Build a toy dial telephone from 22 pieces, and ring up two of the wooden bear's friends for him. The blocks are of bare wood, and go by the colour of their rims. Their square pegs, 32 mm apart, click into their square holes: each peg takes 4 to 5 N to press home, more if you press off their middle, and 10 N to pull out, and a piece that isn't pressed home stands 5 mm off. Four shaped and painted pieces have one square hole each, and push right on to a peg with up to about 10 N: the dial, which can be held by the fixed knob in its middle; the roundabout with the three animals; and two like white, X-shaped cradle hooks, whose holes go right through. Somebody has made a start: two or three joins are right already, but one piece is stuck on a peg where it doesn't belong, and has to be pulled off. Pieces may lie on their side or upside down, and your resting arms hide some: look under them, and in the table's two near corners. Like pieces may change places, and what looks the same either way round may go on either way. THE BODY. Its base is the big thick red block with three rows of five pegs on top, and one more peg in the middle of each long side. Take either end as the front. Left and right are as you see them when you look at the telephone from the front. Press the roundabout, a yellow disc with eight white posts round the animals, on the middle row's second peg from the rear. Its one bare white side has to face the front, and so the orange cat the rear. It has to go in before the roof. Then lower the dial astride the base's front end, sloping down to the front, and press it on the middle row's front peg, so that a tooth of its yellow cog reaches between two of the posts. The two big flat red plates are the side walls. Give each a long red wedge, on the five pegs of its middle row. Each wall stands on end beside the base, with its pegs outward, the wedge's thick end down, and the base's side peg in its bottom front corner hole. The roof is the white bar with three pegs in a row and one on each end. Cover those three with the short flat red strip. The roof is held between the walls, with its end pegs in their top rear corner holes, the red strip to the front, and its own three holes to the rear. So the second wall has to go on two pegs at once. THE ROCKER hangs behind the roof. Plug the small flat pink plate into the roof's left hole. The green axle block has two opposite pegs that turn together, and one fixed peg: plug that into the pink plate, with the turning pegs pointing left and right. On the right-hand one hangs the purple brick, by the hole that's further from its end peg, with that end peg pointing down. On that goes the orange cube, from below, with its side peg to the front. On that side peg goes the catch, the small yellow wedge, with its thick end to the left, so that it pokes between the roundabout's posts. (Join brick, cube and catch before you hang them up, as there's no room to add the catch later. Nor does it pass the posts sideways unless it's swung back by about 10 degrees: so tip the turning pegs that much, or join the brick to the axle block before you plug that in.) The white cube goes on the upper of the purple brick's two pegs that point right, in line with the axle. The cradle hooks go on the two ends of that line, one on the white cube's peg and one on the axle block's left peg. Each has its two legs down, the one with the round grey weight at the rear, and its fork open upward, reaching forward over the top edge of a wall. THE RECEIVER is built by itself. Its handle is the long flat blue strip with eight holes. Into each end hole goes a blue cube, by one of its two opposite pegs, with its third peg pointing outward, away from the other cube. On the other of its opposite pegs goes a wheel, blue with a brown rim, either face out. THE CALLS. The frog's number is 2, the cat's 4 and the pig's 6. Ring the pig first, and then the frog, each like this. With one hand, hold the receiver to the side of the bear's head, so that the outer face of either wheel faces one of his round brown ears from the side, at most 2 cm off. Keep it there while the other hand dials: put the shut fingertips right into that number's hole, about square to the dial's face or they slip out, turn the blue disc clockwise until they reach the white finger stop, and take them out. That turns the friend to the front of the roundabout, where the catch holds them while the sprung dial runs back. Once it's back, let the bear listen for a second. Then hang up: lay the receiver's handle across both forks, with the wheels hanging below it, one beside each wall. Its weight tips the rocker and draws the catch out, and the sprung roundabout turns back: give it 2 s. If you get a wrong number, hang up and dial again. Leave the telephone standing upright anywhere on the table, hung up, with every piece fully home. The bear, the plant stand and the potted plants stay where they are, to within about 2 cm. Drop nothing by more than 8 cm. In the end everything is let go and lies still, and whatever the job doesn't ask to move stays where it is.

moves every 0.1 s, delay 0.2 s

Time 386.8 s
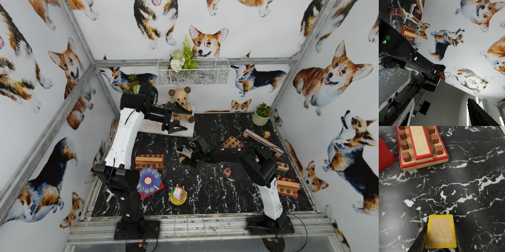C549 R491713373430570517522499597031 L503617362597524492525409534067

R502511487497498498490
R502511487497498498490
R502511487496498498490
R502510487496498498490
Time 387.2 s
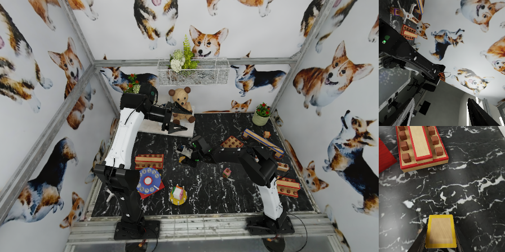C549 R491713373430569517522499597031 L503617362597524492525409534067

R502510487497498498490
R502509487497498498490
R502509487497498499490
R502509487497498499490
R502509487497498498490
R502510487496498498490
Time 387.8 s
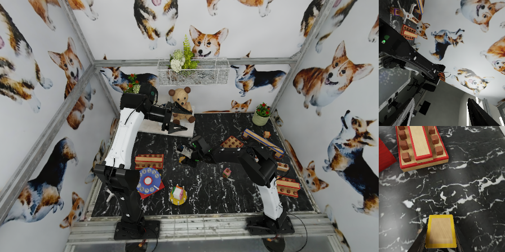C549 R491713373430569517522499597031 L503617362597524492525409534067

R502509487496498498490
R502509487496498498490
R502509487496498498490
R502509487496498498490
R502509487496498498490
R503509487496498498490
R503508489497499498490
R503505494
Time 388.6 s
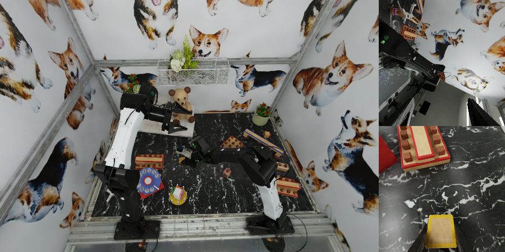C549 R491714372430569516521500598031 L503617362597524492525409534067

R502503497
R501502498
R501501498
R502502498
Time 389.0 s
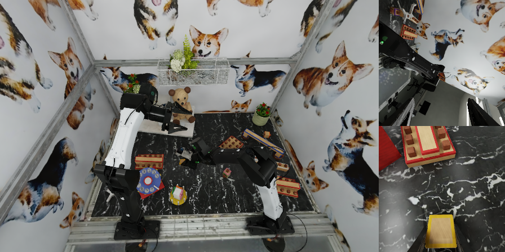C549 R491715370430570514520501598031 L503617362597524492525409534067

R501502498
R501503498
R501504498500500498490
R501504498
R501504498
R502503499
R502503500
R502503500
R502502500
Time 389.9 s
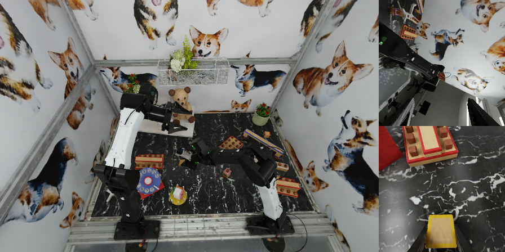C549 R491715370431571513520501598031 L503617362597524492525409534067

R502502500
R502502501
R502502501
R502502501
R502502501
R502502501
R502502501
R501502501
R501501500
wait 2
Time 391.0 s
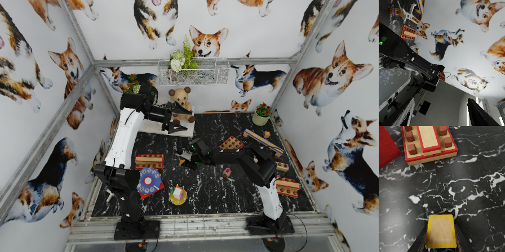C549 R491716370431571514520501598031 L503617362597524492525409534067

hold
R500500499500500500518 L502507502498499503500
R500500500500500500518 L503514505495498505500
R500500500500500500516 L504529510490495511491
L506541514487493516491
L505533512490494513494
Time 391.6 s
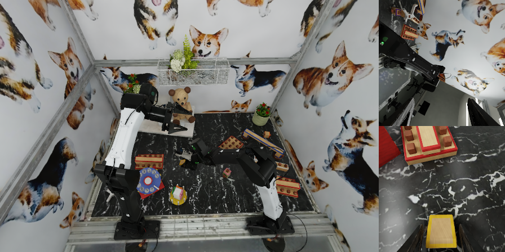C549 R491716370431571514520500598047 L504619362596526492527411536066

R505495499 L504536513489493515491
R509490497 L503541515488492517491
R519481498 L503551516485490520495
R525469499500501501500 L503556517484489521500
